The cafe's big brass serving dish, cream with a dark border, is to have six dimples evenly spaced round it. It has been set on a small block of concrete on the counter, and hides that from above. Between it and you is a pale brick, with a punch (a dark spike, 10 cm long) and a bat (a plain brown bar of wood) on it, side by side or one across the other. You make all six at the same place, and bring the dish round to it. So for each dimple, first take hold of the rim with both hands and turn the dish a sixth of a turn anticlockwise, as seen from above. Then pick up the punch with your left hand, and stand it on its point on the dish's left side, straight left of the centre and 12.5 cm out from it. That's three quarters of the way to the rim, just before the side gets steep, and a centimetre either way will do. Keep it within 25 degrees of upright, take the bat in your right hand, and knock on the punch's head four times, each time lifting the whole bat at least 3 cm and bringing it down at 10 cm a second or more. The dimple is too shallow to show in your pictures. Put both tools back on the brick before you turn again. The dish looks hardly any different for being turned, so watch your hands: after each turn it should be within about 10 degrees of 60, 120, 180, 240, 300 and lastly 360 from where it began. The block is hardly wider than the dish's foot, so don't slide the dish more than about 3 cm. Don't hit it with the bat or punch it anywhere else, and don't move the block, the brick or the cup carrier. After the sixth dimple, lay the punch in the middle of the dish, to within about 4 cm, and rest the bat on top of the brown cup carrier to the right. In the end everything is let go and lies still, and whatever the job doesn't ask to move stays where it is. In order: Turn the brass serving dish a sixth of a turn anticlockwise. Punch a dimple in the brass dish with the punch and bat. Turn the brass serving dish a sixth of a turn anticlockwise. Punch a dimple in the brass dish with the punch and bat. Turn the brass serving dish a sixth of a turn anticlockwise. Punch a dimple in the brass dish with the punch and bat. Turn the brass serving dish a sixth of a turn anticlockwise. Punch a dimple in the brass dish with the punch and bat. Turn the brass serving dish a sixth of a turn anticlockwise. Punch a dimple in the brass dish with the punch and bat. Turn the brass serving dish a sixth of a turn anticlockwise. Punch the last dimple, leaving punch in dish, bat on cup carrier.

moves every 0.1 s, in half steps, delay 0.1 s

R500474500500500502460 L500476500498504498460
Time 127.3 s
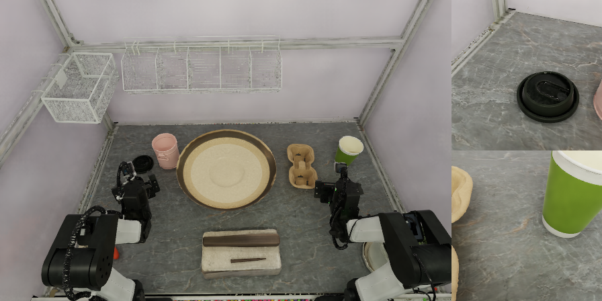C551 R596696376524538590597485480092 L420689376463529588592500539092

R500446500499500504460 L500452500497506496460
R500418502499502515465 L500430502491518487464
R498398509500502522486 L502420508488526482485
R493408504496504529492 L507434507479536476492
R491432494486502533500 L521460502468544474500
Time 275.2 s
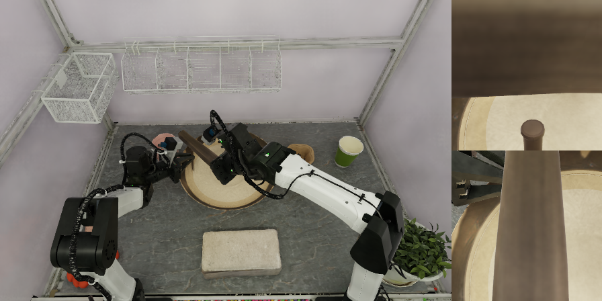C551 R496661362452573548570499571031 L473672385577519561562498422009

R561466437510500510490
R555464438511500512490
R551476437508498511490 L500474500
R550492435505496507490 L500446500
R550502435505492505490 L502422498
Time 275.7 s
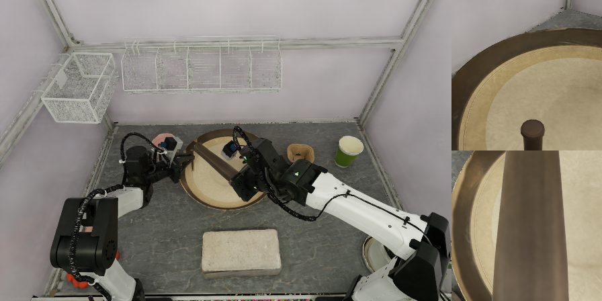C551 R509658350450572549570500572031 L473672385577521560563496422009

R550506433503488504490 L503396495505502503492
R548506433503484504490 L511382482508504511492
R545508430502482502490 L520370465510508518492
R549516427502480500490 L529388443509512525492
R550522425500478498490 L535414430505512527492
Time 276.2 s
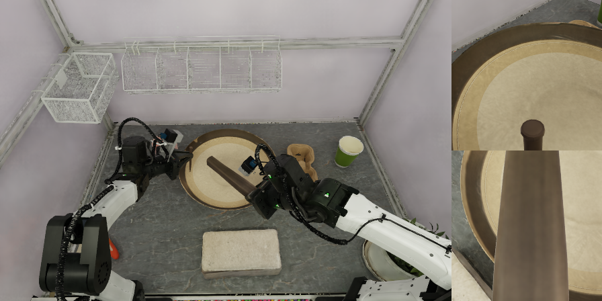C551 R520659339447571547566500575031 L474662379575534557563493422009

R551528420497476495490 L534444424502512530492
R553532420497476495490 L532458424500510531492
R553536420495476493490 L531460429502508530492
R555540420495476493490 L529456431504508528492
R552550422494476491490 L528458435505508527492
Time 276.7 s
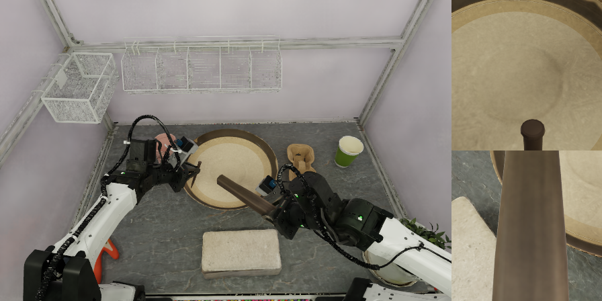C551 R529661327443571541558500581031 L480664363570556545558494419009

R551560427494476491490 L527460440507506525492
R543578438492478491490 L527466444507506525492
R533590449492478491490 L528468445507506523492
R519598464492478491490 L527468452507504523492
R507598476495478493490 L529468453506502521492
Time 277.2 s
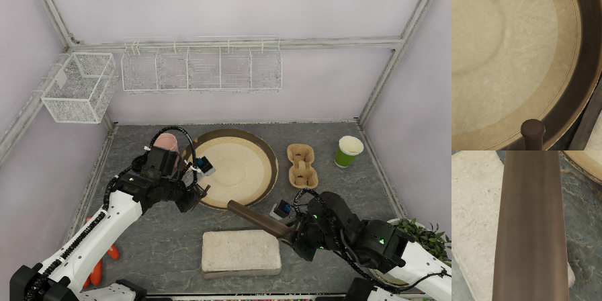C551 R538674316442575532549500587031 L486669344556577531551497414009

R497592486498482498490 L530470455506500519492
R490584492503486505490 L532470455505500517492
R487576495504490507490 L532472457505498515492
R485570499506492509490 L536474458503496514492
R486552501506492509490 L539478460500496512492
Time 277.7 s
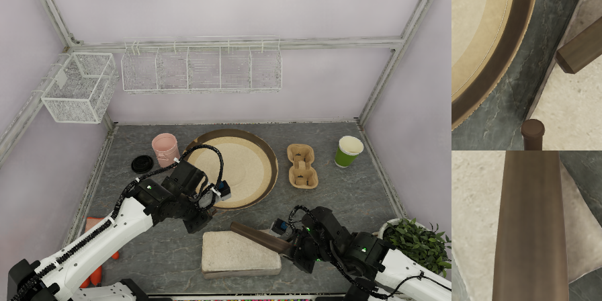C551 R540691314444579527545501589031 L489674329540589521545501411009

R486542501506492509490 L541486459498494513492
R486524501504494509490 L543494461496494513492
R487514498504494507490 L545500458496494513492
R491508498501494506490 L540514476496492513492
R495510495501494504490 L536526489495492513492
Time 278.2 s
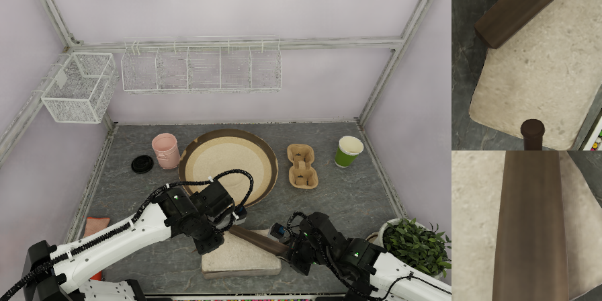C551 R539697315442576529544500590031 L493680315521597511540502408009

R496512493498494502490 L532536506494492511492
R496512491498494502490 L531536514495492507492
R498512490 L534522516498494500492
R499508494 L534518516500494498492
R499502496 L536514515499496496492
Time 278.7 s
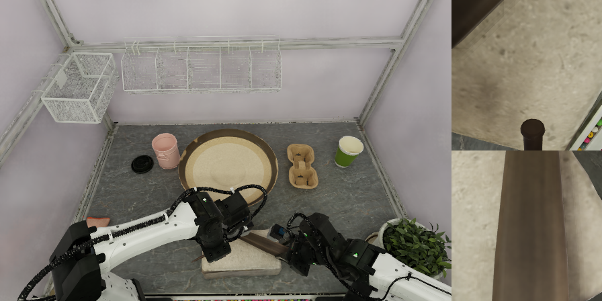C551 R538698314441576527542501591031 L492691313502600501542500409009

L536512515501496496492
L536508517503496493492
L538502517504496491492
L538500519504496489492
L538502519504496489492
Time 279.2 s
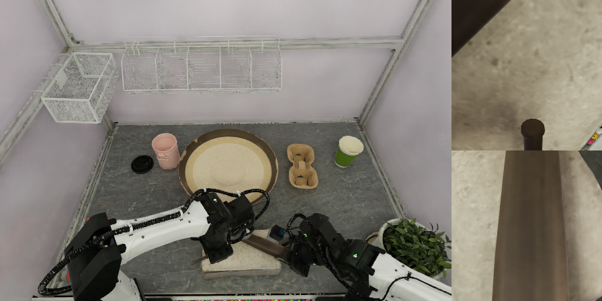C551 R538698314440576527542501591031 L492696312495600497542499409009

L540502518504496489492
L540500518504496489492
L540494518505496487492
L543488520507496484492
L543484520509496484492
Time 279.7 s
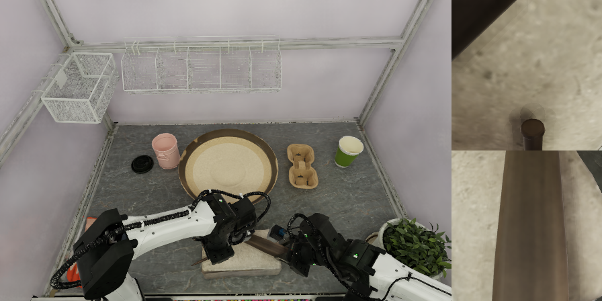C551 R538698314440575527542501591031 L492699312491599495542499409009

L543484520509496484492
L541484520509496484492
L540486518509496484492
L536488515507496484492
L524492509504498489492
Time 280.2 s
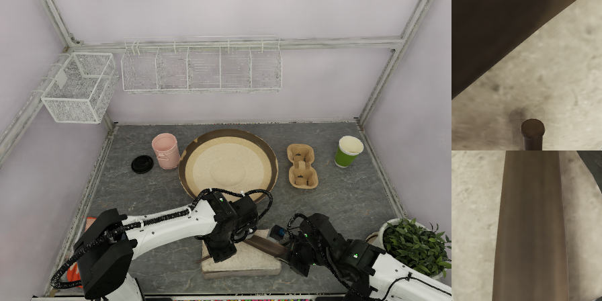C551 R538698314440575527542501591031 L495698314496600498543500410009

L513496505501498494492
L507496503
hold
hold
hold
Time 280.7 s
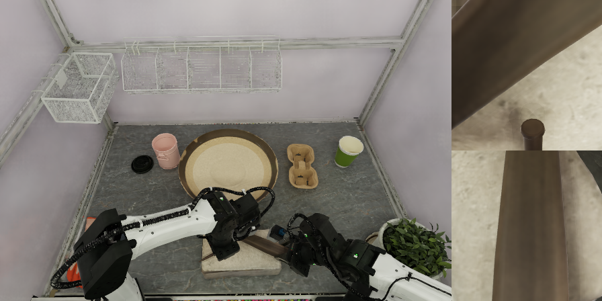C551 R538698314440575527542501591031 L497697315498600499543500410009

hold
R500504500 L498512498
R500506500 L498524498
R500506500 L498524498
R500506500 L493524495
R500504500500500500525 L493518495499502504520
R500502502500500500525 L491514494498502502520
R500502502500500500523 L491514494499500504516
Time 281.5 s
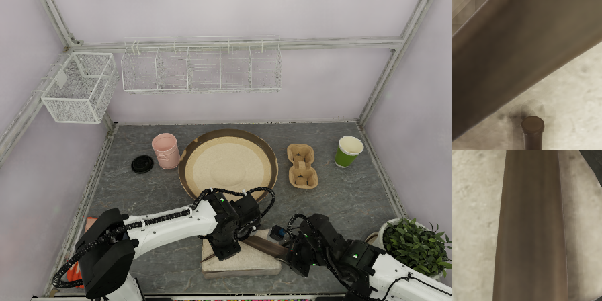C551 R538698314439575527542500591054 L498698315500600500543500410027

R504506497 L489512494
R503508495 L491510496
R505510493 L493506497
R503482495 L496478499
R503454495 L498450498
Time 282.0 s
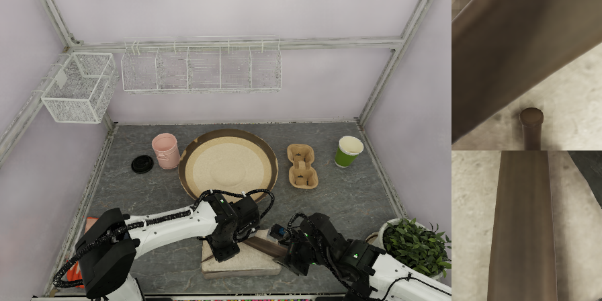C551 R538697314439574528542500591055 L497700315498600499543500410027

R504436497495514505500 L497424505501496494500
R503428504494526511500 L496406511501490485500
R508446511489540516483 L480410522500484480510
R510460520483548516483 L466414535497480476510
R509466535483554518491 L458432547497480476506
